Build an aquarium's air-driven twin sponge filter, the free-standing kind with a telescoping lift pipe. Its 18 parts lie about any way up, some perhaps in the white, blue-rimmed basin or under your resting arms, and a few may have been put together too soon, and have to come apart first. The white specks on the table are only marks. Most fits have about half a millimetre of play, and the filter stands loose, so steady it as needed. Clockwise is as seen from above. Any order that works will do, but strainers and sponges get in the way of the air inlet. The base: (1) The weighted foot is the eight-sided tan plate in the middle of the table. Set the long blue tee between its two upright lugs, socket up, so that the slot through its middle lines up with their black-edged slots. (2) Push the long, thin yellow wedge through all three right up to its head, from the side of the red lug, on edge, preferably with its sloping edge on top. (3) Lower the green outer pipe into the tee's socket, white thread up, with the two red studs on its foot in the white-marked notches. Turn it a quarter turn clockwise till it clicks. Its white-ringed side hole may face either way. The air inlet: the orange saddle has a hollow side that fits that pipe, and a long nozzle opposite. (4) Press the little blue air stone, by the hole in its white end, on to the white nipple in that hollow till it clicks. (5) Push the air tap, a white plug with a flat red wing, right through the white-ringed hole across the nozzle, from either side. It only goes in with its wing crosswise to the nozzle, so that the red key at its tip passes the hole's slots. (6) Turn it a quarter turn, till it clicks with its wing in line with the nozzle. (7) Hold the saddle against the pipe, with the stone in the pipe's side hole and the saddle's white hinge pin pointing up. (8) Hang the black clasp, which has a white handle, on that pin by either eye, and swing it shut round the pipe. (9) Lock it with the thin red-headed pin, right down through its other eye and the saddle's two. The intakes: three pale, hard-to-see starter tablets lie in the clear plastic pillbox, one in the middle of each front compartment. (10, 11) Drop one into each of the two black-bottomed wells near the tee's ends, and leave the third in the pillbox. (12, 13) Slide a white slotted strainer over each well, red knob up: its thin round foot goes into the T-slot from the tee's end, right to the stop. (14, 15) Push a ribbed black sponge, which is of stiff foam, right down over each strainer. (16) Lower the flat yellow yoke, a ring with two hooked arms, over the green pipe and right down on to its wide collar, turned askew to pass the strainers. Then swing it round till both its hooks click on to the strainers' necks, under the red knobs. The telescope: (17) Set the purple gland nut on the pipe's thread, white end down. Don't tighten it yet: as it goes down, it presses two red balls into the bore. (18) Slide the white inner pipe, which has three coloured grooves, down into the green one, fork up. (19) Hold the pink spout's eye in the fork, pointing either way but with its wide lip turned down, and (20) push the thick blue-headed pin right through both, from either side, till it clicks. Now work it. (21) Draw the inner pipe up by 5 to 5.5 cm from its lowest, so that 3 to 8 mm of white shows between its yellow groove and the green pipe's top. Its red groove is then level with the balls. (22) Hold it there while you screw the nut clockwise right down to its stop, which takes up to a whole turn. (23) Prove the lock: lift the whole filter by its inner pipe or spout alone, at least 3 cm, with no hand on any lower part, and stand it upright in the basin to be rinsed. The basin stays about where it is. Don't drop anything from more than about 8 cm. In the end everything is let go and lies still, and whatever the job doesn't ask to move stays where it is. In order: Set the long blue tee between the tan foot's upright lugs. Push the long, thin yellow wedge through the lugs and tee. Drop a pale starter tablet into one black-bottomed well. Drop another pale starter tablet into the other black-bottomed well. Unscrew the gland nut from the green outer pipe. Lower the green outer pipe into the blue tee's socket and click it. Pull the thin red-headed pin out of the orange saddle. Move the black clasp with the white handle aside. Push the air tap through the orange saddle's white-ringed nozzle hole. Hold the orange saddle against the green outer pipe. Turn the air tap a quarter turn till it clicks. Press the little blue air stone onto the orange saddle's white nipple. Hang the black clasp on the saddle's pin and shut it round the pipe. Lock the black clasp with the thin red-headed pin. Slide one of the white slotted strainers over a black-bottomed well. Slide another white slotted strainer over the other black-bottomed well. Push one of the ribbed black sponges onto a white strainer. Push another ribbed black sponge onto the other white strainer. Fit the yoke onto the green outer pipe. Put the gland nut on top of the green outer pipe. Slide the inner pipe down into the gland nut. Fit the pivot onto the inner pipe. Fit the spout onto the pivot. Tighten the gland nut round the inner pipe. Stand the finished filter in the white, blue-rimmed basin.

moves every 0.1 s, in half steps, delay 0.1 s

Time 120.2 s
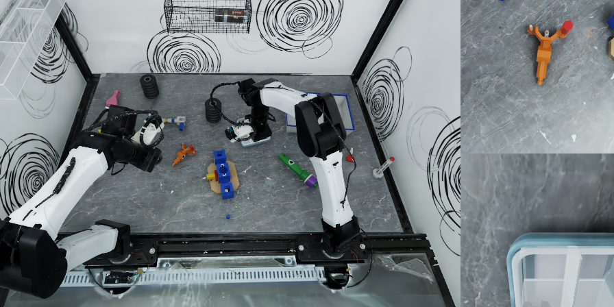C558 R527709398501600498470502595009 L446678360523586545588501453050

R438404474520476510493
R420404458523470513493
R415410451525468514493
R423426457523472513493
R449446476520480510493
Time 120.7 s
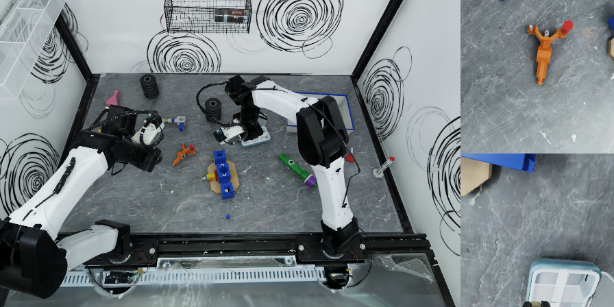C558 R513698389496600506455493589009 L446678360523586545588501453050

R448454477519482512493
R446454476520480510493
R440450473522480512493
R439446475522480514493
R460450488519486512493
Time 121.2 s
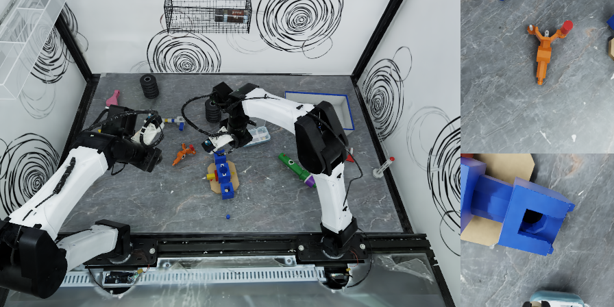C558 R503696381491599510444487582009 L446678360523586545588501453050

R469458496519488512493
R474464499518490510493
R473466494518488510493
R471464496516488512493
R473462497516490512493
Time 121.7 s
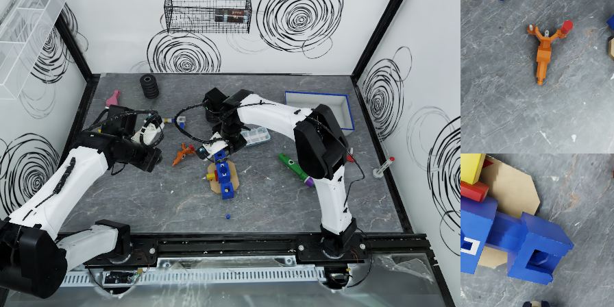C558 R499696378489599512439484578009 L446678360523586545588501453050

R476460500516490512493
R476462500516490512493
R476462500516490512493
R479460503515492511493
R485460505513494509493
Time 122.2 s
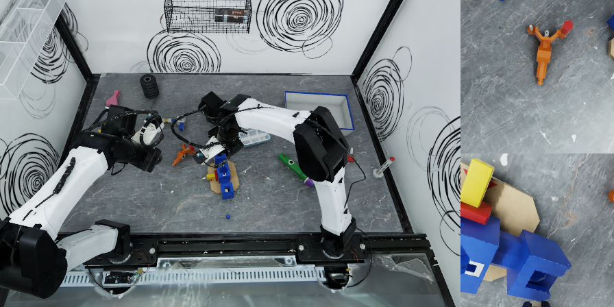C558 R496696376487598514436481575009 L446678360523586545588501453050

R488460508513496509493
R489460509513498509493
R489460509513498509493
R492460509512498508493
R493464507510498507493
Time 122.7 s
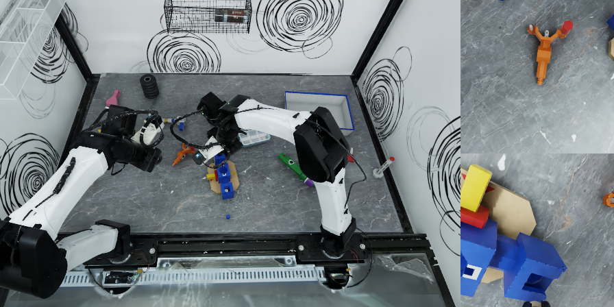C558 R495694376485597516436478573009 L446678360523586545588501453050

R495476506507498504493
R497492503
hold
hold
hold
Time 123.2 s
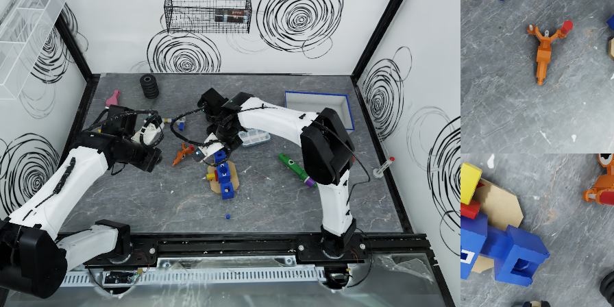C558 R494691377483597520436474572008 L446678360523586545588501453050

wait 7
R500510500
R499518501
R497530500
R499538499
R501540499
R500538500
R499536499
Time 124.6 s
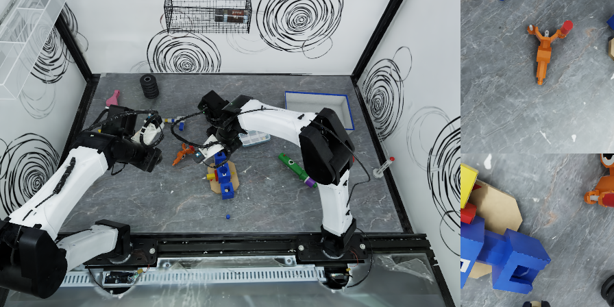C558 R494693377481596520436472572008 L446678360523586545588501453050

R500538497
R503540497
R503542497
R503540497
R503536497
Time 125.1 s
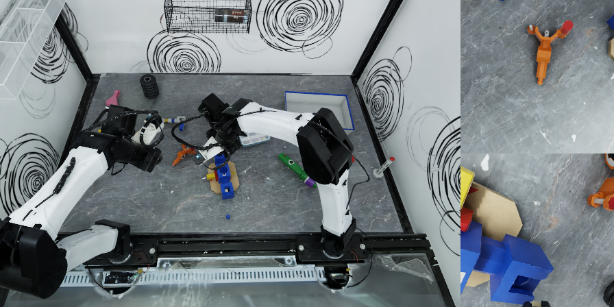C558 R494696377481596521436472572008 L446678360523586545588501453050

R503530497
R503526497
R503526497
R504526496
R504522496
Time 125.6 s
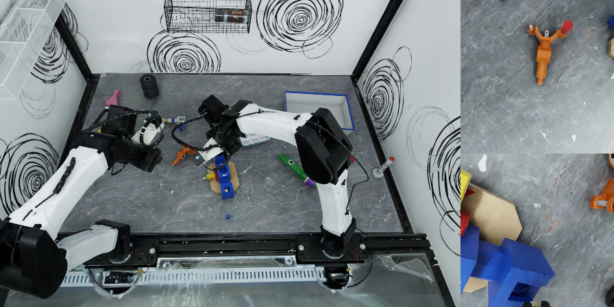C558 R493698378482596520436473572008 L446678360523586545588501453050

R504514496
hold
hold
hold
R501498499499498501514
R501498499499498501509
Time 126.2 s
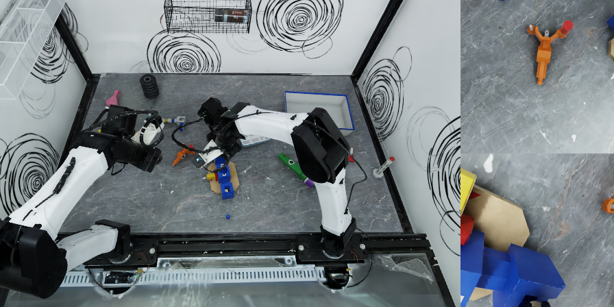C558 R494700377483597519436474572009 L446678360523586545588501453050

R501498499499500501506
R505500494
R504500496
R505500497
R505500497
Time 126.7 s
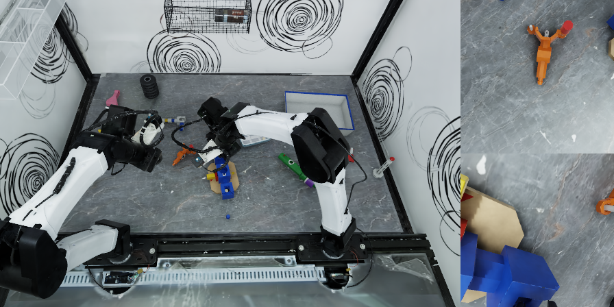C558 R493700378481596520436472571016 L446678360523586545588501453050

R504500496
R504500496
R504500496
R504500496
R504500496
R504500496
R504500496
R503500497
R503500497
R503500497
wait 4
R504476498
R506454500
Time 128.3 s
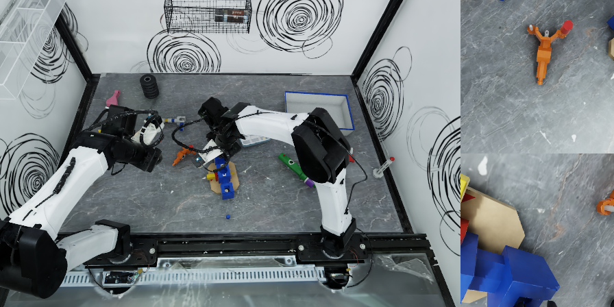C558 R493700377481596520436473572016 L446678360523586545588501453050

R504434501
R494412513504500504500
R477416525513500512500
R472432528516500515500
R474454525515500513500
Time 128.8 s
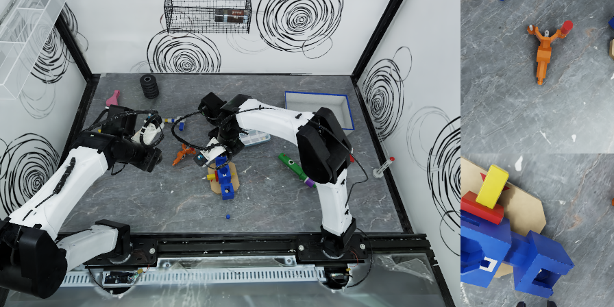C558 R497693374487598513434482573016 L446678360523586545588501453050

R473464530515500513500
R471466533516500515500
R466464534516500515500
R468466533516500515500
R475472528513500512500
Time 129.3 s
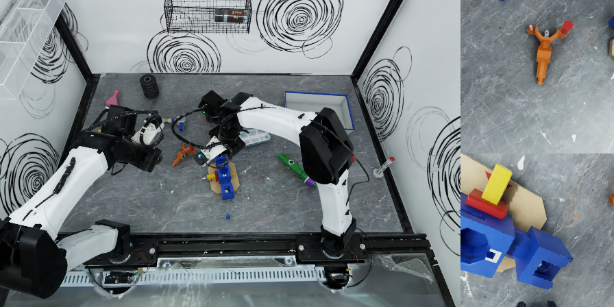C558 R496691375485598515434479573016 L446678360523586545588501453050

R485484519510500507500
R493494510506500503500
R497498506
hold
hold
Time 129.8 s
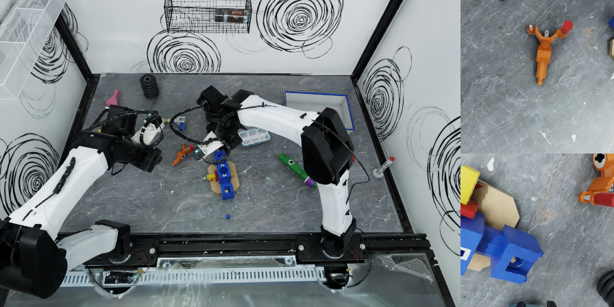C558 R494689377482597519435474572016 L446678360523586545588501453050

hold
hold
R514480496494506495500 L493488472493500502500
R525462496490514491500 L487476445487500502500
R524466494490514491500 L489474450487500502500
R534456498485528489505 L491440438493500505495
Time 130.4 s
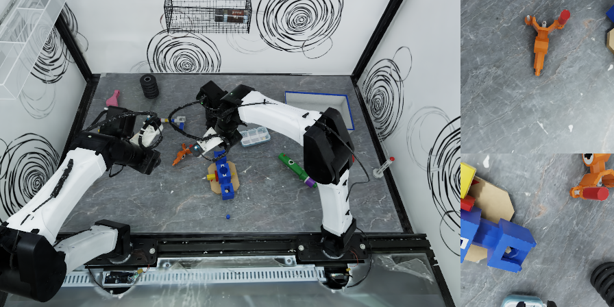C558 R493682379482596520438473573016 L445676356523588543588500453050

R541450499479538487505 L493420427495498506495
R537450504480544490505 L509408433500498506492
R536474502478544488500 L525414448504496504494
R539508492475542483500 L535434461503492505500
R533530490475532483500 L520460475500488506500
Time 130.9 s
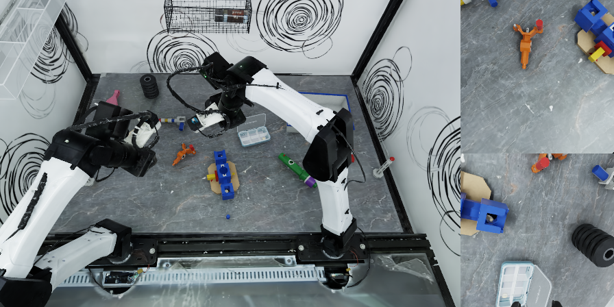C558 R497665382483596521455473585022 L451658346525585546586503449040

R525522499481532488500 L528472487502490504500
R520512507484536494500 L541480496504494504500
R514504515489536498500 L557480500507500504500
R512504519496538507505 L556482507516510503494
R511508521501540514505 L550482516524518503494
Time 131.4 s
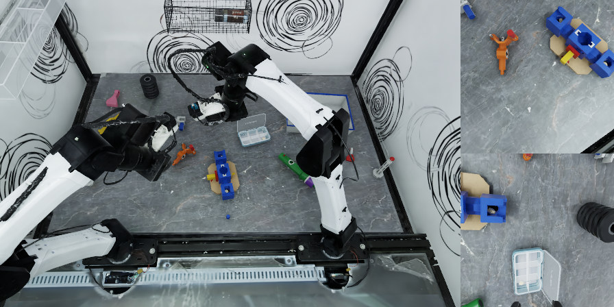C558 R499660385485596522473474593025 L462655342526585545582505443038

R512502519507542522500 L549482520530528505500
R511478523516542533500 L551488521535534509500
R512466519522542541500 L549496523536538514500
R512466519527540545500 L548500524538540515500
R519480515516542539505 L550500526539540513500
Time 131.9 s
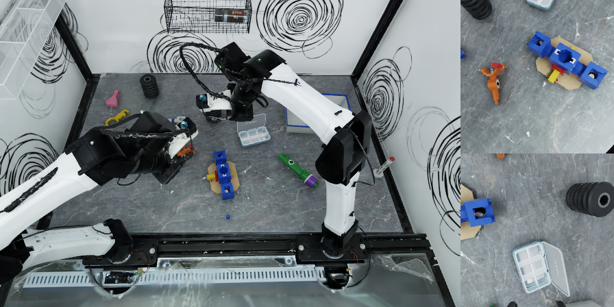C558 R505658385478592531496467594027 L471654343533579551569517430035

R522488514505546534505 L551498527539540513500
R525492520496550529500 L554498527542542513495
R532500515490552526500 L554496527542542513495
R535502509487552526500 L555498528545542513500
R539502505487552526500 L555498528545542513500
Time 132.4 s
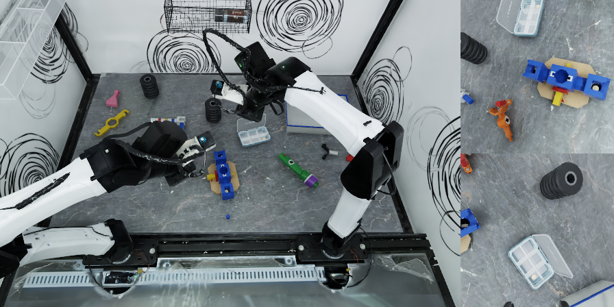C558 R513653387473586542531466589031 L481656346542570557544539419030

R543504503487554526507 L555498528546540512500
R545508500487554526507 L558498528546540512500
R553522491477550517506 L560498527547540510500
R557532481469548507500 L561496528547540510500
R555536477459542495500 L560496529549540509500
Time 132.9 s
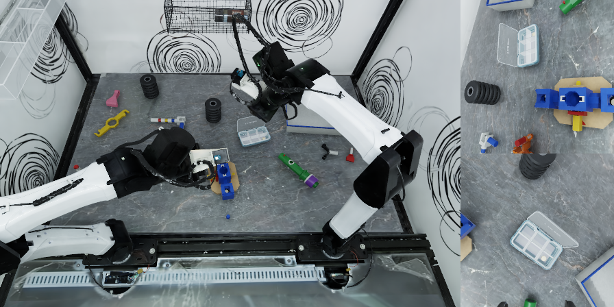C558 R524652387476586544560477576040 L489659350551561561519561423030

R552538472451538488500 L561494531550540507500
R551540476448532483500 L562496529550540507500
R555558477446530479500 L567494528551542506500
R565576470443520473500 L567494530553540504500
R569580468445512472500 L565494532554538503500
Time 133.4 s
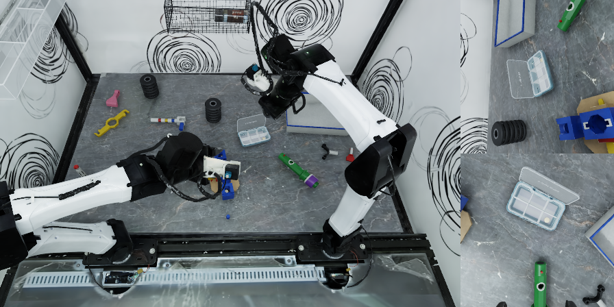C558 R535656384491596526573488567040 L499663354561551561495579439030

R568586469450506474500 L565494532554536503500
R565588470455502478500 L564492531554536500500
R547576472465500485500 L551484524545528498500
R541588475475498489500 L547482523541524496500
R537598480486498495500 L547484523541524496500
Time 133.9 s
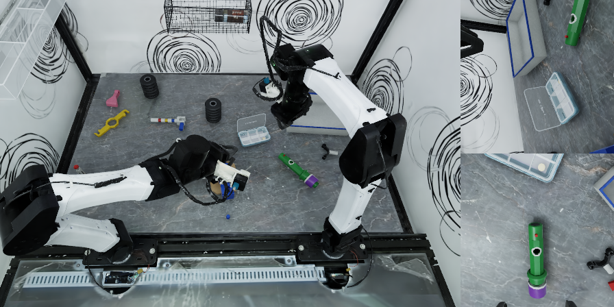C558 R547666381503600507575493565040 L509666358570540559481591462030

R539602484493498499500 L545494524541522496500
R539586487 L542508525537522501500
R532576488504496504500 L541512523536520502500
R527578482500496503500 L542512525536520502500
R518566486 L534502519530516500500
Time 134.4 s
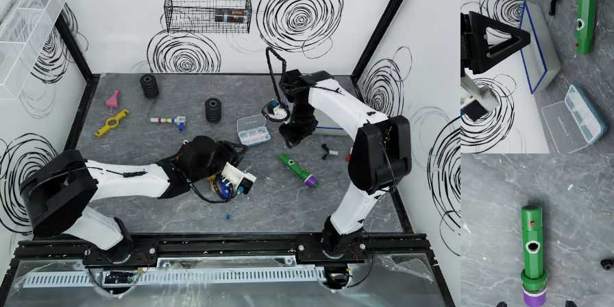C558 R555684375505600503575494566040 L517672362576533556473594482030

R518572483 L541510526533518500500
R517570481499498501500 L547510531534518498500
R518570474496498502500 L552518538534518498500
R512552481 L541500529528514496500
R504530493 L537482525526512491500
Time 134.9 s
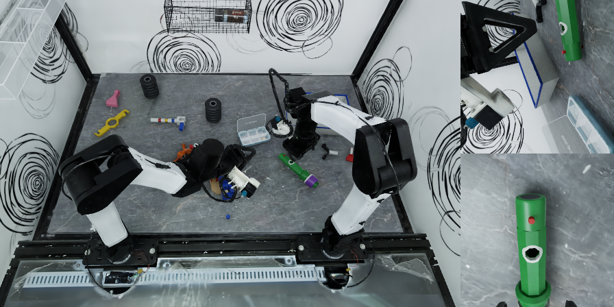C558 R560695371505600502575495566040 L523682367579531553465594497030

R498518496 L534476522525510490500
R500514492 L532488524521508492500
R501514487494500500500 L525500523515506495500
R502514486492500500500 L521498519514506496500
R502514483492500500500 L519494517512506495500
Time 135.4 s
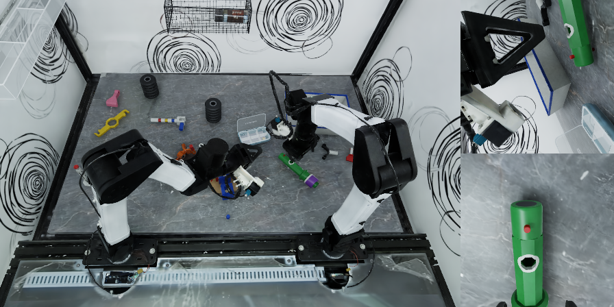C558 R559696373505600504574494567040 L528683370582526552466594507030

R503514484492500500500 L519494517512504495500
R502512486493500499500 L518498516510504495500
R502508491 L518500516510504495500
R501506496 L513498512508504497500
R501504496 L509494511507502495500
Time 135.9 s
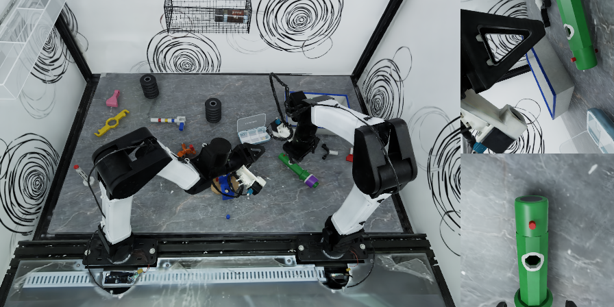C558 R559697372504600503574495567040 L530684371583524551466593511030

R501504496 L506490508507502495500
R501504496 L506490508505502494500
R500504497 L506492508504502496500
R500504497 L505494510
L505494507
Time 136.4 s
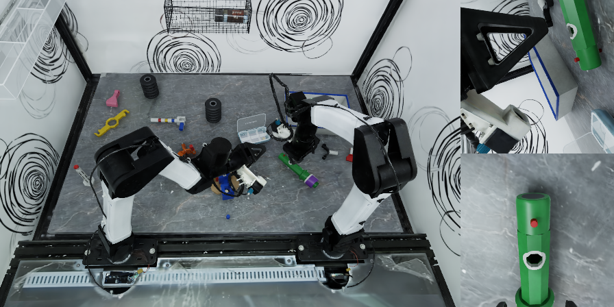C558 R560697371505600501574496567040 L531684372583523550467594513030

L502496504
hold
hold
hold
hold
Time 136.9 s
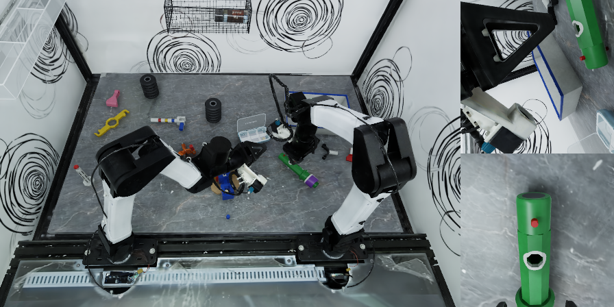C558 R560697371505600501574496567040 L531683372584521550468594514030

R503524500499500501500
R504542501497500506500
R503548500497500506500
R500542508502498507500
R495532514505498507500
R495528517505498507500
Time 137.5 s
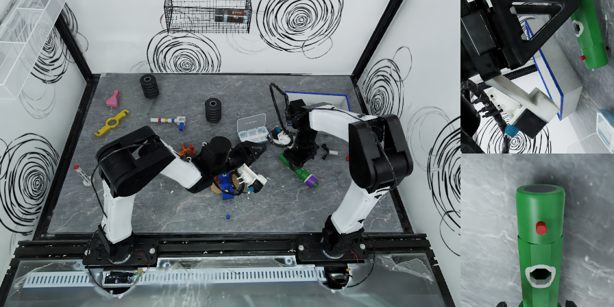C558 R561705369503600497575500567040 L531683372584521550468594514030

R497526516505498507500
R498520511503498505500
R496516510504498504500
R495516512504498504500
R496518510
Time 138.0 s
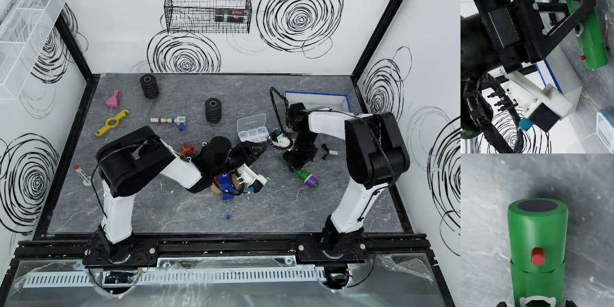C558 R561709370502600497574501567040 L531683372584521550468594514030

R496518507
R498512509
R498506509
R496502510
R498502509
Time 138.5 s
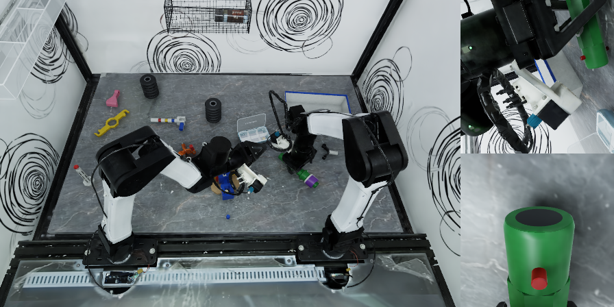C558 R561712370501600497574501567040 L531683372584521550468594514030

R497502506
R497502506
hold
hold
hold
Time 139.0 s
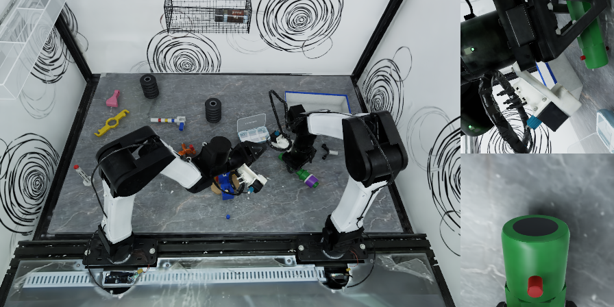C558 R560712371500600498574501567040 L531683372584521550468594514030

hold
R501500499500500500473
R501500499500500500473
R501500499500500500485
R501500499500500500489
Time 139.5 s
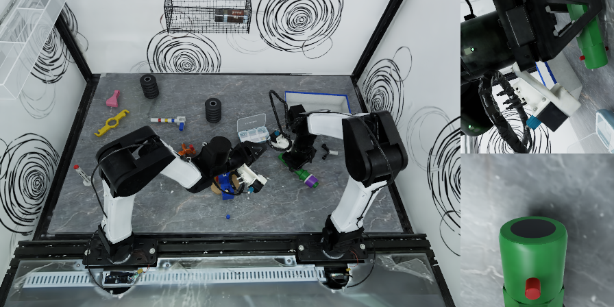C558 R560712371500600498574501567026 L531683372584521550468594514030

R501500499500500500489
R501500499500500500489
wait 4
R501480493499500499490
R504462487494500497490
R500442494500508503490
R495424506507514507490
R490424526518528513490
R486434536522540520490
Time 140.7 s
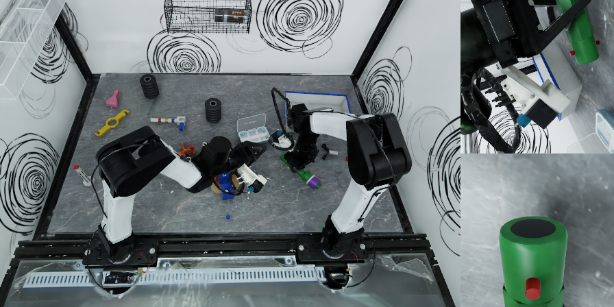C558 R561706369499600498577502564026 L531683372584521550468594514030

R488452535521548522490
R489462536520552523490
R488468535520552526490
R486468536518552527490
R487466539520552529490
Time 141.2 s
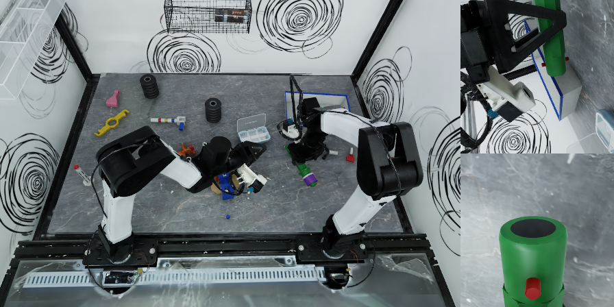C558 R562702372488599507592508539026 L531683372584521550468594514030

R485464543520552529490
R487466545520552531490
R486466546520552531490
R487466547519552533490
R486462549520550534490
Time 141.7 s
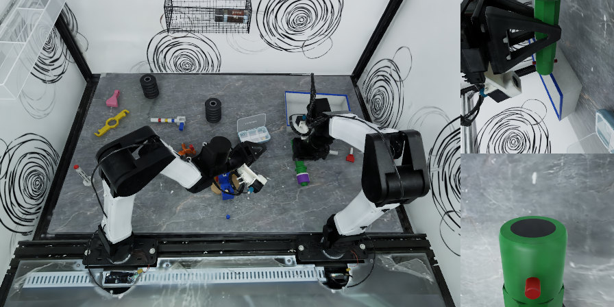C558 R562701375478596518597521510026 L531683372584521550468594514030

R486460552522550536490
R486460552520548537490
R486458555520548537490
R487458556519546539490
R487456556521546540490
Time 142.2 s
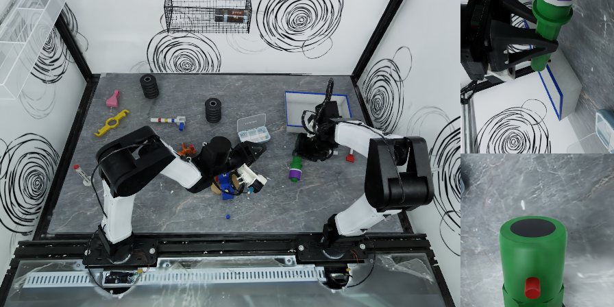C558 R562701379468590530591538482026 L531683372584521550468594514030

R486454557519544541490
R486452557521544543490
R485450559521542543490
R486448557521542546490
R486446560521540546490
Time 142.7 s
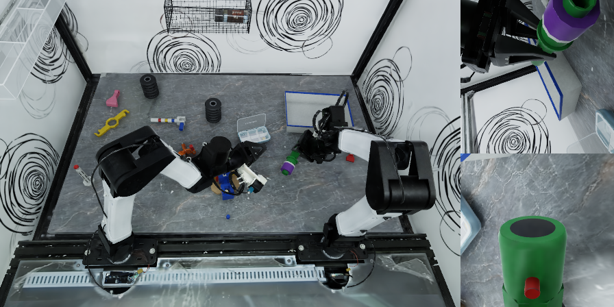C558 R561701382460582541573556460026 L531683372584521550468594514030

R486444560521540546490
R486442560521538546490
R487444553522526536490
R488446549519526536490
R488448546515528537490
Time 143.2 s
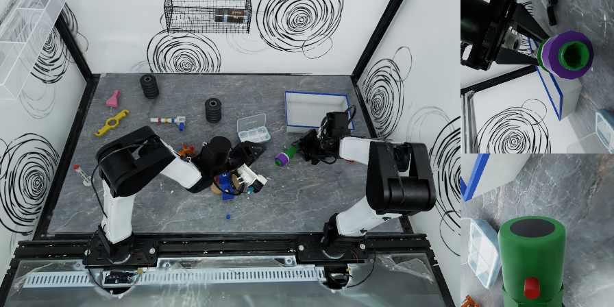C558 R560700386454572552548569447026 L531683372584521550468594514030

R488454540512528540490
R488454537512528540490
R484454536512524540490
R481454534512522538490
R483454533514514529490
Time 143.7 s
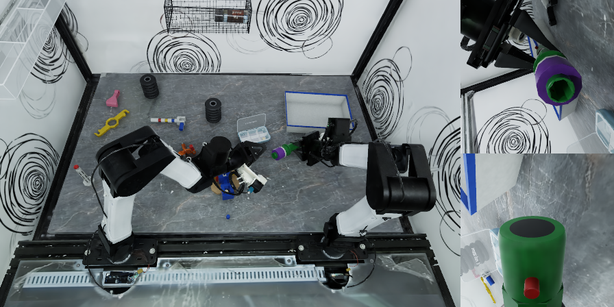C558 R558700387450564558523575438026 L531683372584521550468594514030

R486456533515508519490
R491458535516504512490
R492462530516502506490
R492466527516500503490
R493468526514500502490
